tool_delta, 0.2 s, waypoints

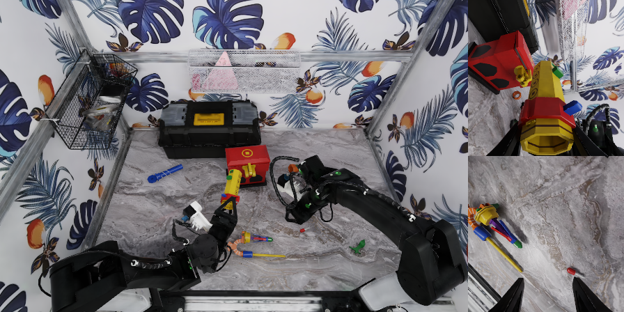R 190 776 383, -32 94 10, 71 17 68, 52. L -14 696 373, 33 1 94, 22 -97 -7, 48. Camera 900, 0 78 63, 100 0 0

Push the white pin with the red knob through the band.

R479517511484477457499 L501487497505501504489
